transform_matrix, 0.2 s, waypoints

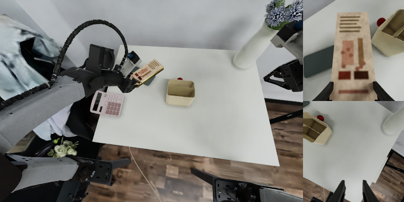R 342 -288 285, 39 16 -91, 50 -86 7, 29. L 388 150 139, 48 -48 -73, -70 -72 1, 57. Camera 97 12 614, 38 10 -92, 12 -99 -6
right matrix: 0.771 0.503 0.391 0.342 0.481 -0.862 0.159 -0.288 0.417 0.065 -0.907 0.285; gripper: 0.029
left matrix: 0.531 -0.697 0.482 0.388 -0.508 -0.717 -0.477 0.150 0.678 0.008 -0.735 0.139; gripper: 0.057

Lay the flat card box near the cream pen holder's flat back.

right matrix: 0.770 0.504 0.390 0.341 0.483 -0.861 0.160 -0.288 0.417 0.066 -0.907 0.285; gripper: 0.030
left matrix: 0.417 -0.821 0.390 0.353 -0.589 -0.571 -0.572 0.125 0.693 0.009 -0.721 0.147; gripper: 0.051
